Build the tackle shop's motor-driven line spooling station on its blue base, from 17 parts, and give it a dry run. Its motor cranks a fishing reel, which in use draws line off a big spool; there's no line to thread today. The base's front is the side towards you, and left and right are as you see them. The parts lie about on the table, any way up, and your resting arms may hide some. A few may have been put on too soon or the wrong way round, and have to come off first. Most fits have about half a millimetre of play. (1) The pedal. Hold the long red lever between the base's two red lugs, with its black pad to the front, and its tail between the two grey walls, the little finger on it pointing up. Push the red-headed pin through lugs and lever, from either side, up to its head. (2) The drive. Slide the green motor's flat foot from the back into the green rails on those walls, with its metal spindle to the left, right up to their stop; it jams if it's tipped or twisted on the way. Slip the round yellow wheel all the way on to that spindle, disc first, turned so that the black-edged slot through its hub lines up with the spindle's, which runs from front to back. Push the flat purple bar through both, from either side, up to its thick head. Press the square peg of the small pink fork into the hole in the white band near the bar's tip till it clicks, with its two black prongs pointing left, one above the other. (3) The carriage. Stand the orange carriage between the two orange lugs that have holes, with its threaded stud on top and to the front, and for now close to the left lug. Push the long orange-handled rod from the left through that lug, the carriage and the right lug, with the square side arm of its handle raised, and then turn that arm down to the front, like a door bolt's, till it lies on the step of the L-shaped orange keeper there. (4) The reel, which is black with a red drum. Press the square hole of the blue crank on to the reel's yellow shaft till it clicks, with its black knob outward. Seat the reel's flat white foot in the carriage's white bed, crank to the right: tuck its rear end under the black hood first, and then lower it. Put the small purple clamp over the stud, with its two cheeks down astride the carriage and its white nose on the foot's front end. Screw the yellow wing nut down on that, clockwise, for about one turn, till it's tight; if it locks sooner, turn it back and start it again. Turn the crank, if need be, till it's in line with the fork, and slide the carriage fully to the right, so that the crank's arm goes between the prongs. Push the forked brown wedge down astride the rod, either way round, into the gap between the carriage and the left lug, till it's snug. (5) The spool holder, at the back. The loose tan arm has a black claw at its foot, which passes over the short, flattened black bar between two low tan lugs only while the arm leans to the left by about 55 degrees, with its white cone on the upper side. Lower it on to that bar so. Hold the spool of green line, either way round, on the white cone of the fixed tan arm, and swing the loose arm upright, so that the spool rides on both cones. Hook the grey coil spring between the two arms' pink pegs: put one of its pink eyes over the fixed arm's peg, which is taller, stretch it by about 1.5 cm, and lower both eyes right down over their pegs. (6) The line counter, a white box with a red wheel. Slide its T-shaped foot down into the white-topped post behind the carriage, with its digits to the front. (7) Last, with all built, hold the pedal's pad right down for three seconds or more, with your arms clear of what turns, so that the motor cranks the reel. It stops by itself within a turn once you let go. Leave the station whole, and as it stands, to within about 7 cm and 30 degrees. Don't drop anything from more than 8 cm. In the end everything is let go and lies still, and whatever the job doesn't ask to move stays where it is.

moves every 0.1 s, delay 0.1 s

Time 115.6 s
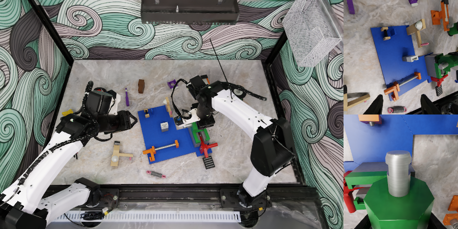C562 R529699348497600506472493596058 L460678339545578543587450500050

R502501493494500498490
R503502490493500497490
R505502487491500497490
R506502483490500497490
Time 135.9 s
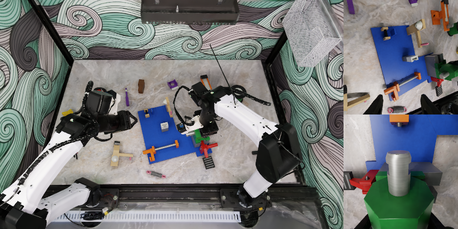C562 R532700339498600499472500596058 L460678339545578543587450500050

R529500433470500487490
R529500433470500487490
R529500433470499487490
R529500433470499487490
R529500433470500487490
R500500500500500500490
hold
R501500498
R502500496
R502500496498500499516
R502500496498500499516
R502500496498500499515
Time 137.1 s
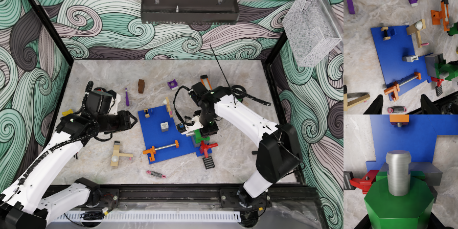C562 R531700339496600499472500596065 L460678339545578543587450500050

R505501497499500497500
R507501498499500496500
R507501498500500496500
R509493495498500495500
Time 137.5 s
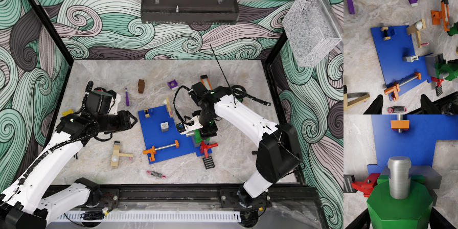C562 R531700338495600497472501596073 L460678339545578543587450500050

R511484492497500495500
R510471500500501497500
R508460511504503500500
R516461519507507502500
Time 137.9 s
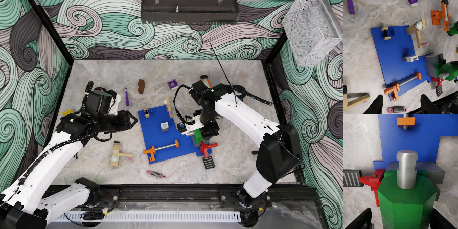C562 R532696337497600496472503596073 L460678339545578543587450500050

R526466525509511504500
R531473523508512503500
R527479523510511504492
R521484525513509505492
